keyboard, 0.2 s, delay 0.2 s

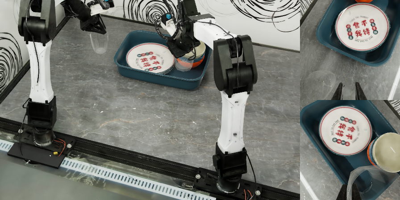R 93 907 1172, -24 81 53, 81 -13 57, 7. L -175 918 1315, 60 79 15, 13 9 -99, 18. Camera 1089, 0 70 71, 100 0 0

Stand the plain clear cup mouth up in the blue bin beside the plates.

R> f6 x5 L> a5 f3 w5 q1
